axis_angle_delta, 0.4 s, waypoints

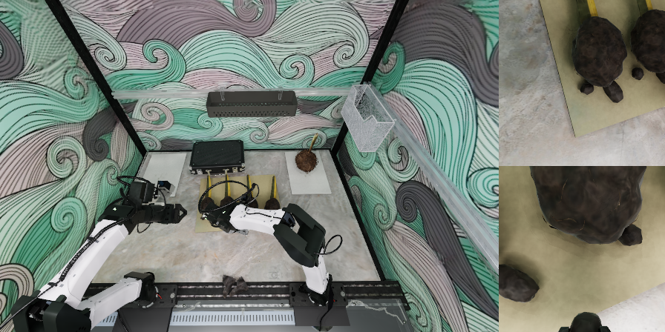R 258 -29 65, 45 -18 -87, -33 -94 2, 16. L 253 220 168, 46 -34 -82, -20 -94 28, 79. Camera -128 -67 880, 65 0 -76, -1 -100 -1

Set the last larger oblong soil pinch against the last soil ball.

right position: 1.6 -0.3 0.1; rotation: 0.06 -0.60 -0.80 5.0; gripper: 1.1
left position: 0.0 0.0 0.0; gripper: 7.9
